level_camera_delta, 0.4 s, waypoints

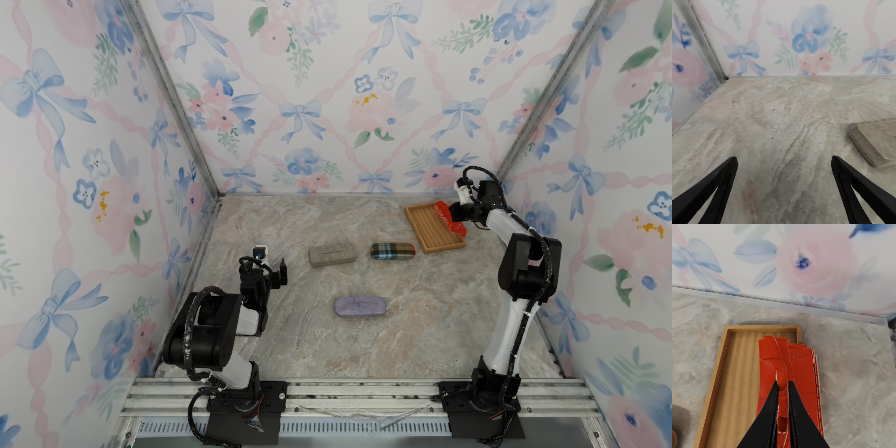R 445 782 713, -18 69 70, 98 3 22, 9. L -211 803 493, -3 31 95, 100 2 2, 93. Camera 875, 1 77 63, 100 -2 0

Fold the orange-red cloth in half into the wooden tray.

R457501497505502498492 L500500500
